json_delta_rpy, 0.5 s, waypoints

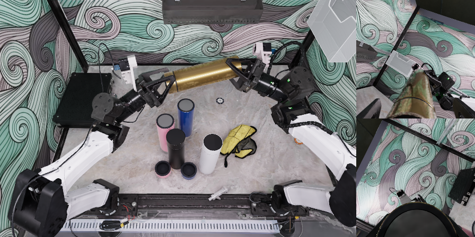R 305 -93 404, 41 89 19, 43 -1 -90, 64. L 264 85 410, 45 -81 37, -84 -25 49, 88. Camera -176 46 858, 55 1 -83, 1 -100 -1

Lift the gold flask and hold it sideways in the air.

{"right": {"position": {"x": -2.6, "y": -1.5, "z": 5.8}, "rotation": {"roll": 0.0, "pitch": -1.5, "yaw": 0.0}, "grip": 0.48}, "left": {"position": {"x": -6.2, "y": 5.9, "z": -22.0}, "rotation": {"roll": 29.1, "pitch": -39.6, "yaw": -7.3}, "grip": 0.90}}
